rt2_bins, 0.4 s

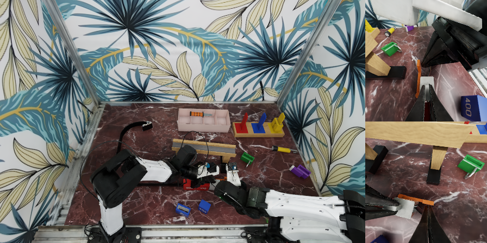R 193 -150 68, 70 4 -71, 7 -100 1, 0. L 201 -86 73, -12 -87 -47, -99 14 0, 8. Camera -116 55 865, 63 -1 -77, -1 -100 1

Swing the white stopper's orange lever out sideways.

0 129 128 127 128 128 128 255 128 127 129 127 127 128 255
